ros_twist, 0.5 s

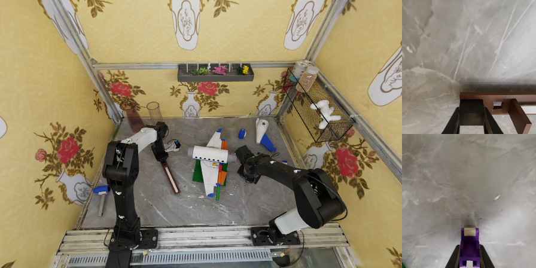R 266 -237 46, 24 -17 -95, -62 -79 -1, 21. L 381 227 44, -1 0 -100, -89 -46 1, 25. Camera -109 17 849, 64 -1 -77, -2 -100 0

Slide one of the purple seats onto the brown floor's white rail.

right_twist: {linear: {x: 0.000, y: 0.000, z: 0.000}, angular: {x: 0.00, y: 0.00, z: 0.00}}
right_gripper: {position: 0.007}
left_twist: {linear: {x: 0.001, y: 0.000, z: -0.009}, angular: {x: 0.00, y: -0.01, z: -0.01}}
left_gripper: {position: 0.012}
